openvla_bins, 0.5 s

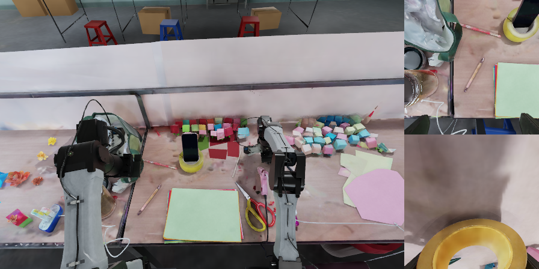R 340 107 1003, 35 54 77, 9 -84 54, 83. L -250 110 642, 2 26 97, 100 -3 -1, 92. Camera 860, -2 -67 -74

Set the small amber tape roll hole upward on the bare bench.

82 111 113 170 100 182 213 128 128 128 128 128 128 255
